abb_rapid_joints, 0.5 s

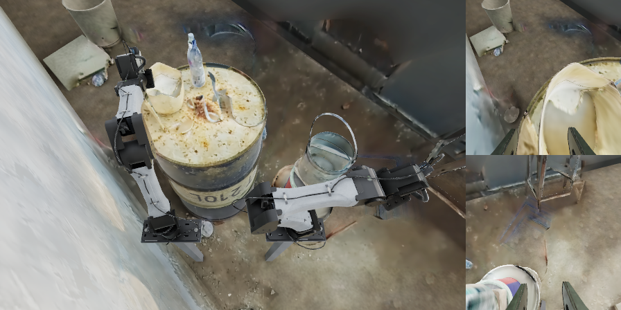R joints -81 49 54 -49 -12 -10, 73 -470 1112, 31 -67 -68, -91 -41 -1, 34. L joints 15 117 97 -16 5 5, 570 354 1056, 80 12 -59, 14 -99 -2, 49. Camera -195 -5 1842, 46 0 -89, -1 -100 -1
T_ROB_R: MoveAbsJ [-81.4,49.2,54.2,-48.8,-11.8,-9.9], vmax, fine, tool0;
T_ROB_R: g_MoveTo 33.9;
T_ROB_L: MoveAbsJ [14.7,117.3,96.7,-15.9,4.7,5.0], vmax, fine, tool0;
T_ROB_L: g_MoveTo 49.4;

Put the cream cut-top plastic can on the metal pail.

T_ROB_R: MoveAbsJ [-95.9,60.6,55.3,-42.9,-26.3,-23.6], vmax, fine, tool0;
T_ROB_R: g_MoveTo 34.7;
T_ROB_L: MoveAbsJ [14.6,119.5,96.1,-13.0,4.2,4.6], vmax, fine, tool0;
T_ROB_L: g_MoveTo 49.8;
